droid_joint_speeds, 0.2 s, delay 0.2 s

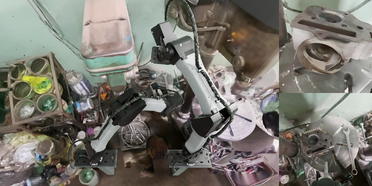R joints 29 94 117 -74 16 28, 360 -88 304, 67 7 -74, -3 -99 -12, 19. L joints -58 130 84 -20 -73 -74, 373 -63 24, 88 40 -26, 45 -88 14, 93. Camera -184 -11 817, 56 3 -83, 1 -100 -3

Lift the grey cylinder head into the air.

[-0.01, 0.00, 0.00, 0.01, -0.03, -0.03, 1.00, 0.00, 0.03, 0.04, -0.09, 0.00, -0.04, 0.00]
